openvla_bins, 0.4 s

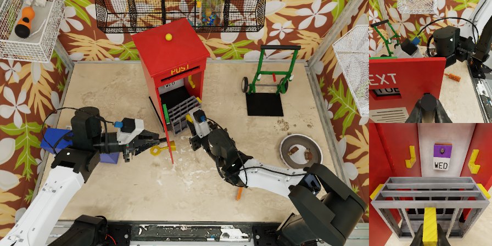R 22 -3 790, -53 -59 61, 83 -51 23, 12. L -83 46 649, 97 -6 24, 17 88 -45, 16. Camera 855, -2 -45 -89

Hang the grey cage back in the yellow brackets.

128 125 120 128 128 129 1 128 128 128 128 128 128 3
